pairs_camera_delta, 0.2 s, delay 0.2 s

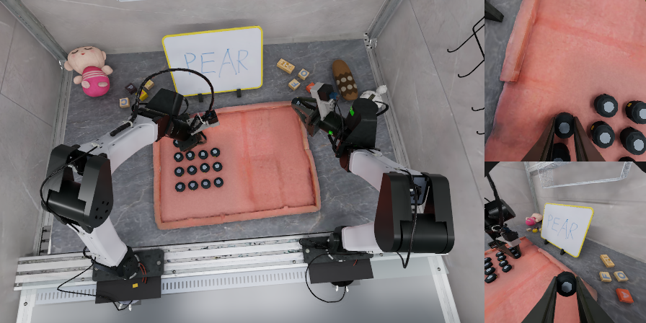R 159 -165 753, -74 -56 38, 66 -71 24, 28. L -133 -76 864, 46 12 88, 34 89 -30, 27. Camera 827, 0 -30 -95

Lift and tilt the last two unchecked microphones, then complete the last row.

R: position x=+0 y=+0 z=+0 grip=-10 | L: position x=-1 y=+2 z=+0 rotation rx=-0.6 ry=-0.2 rz=+0.1 grip=-7
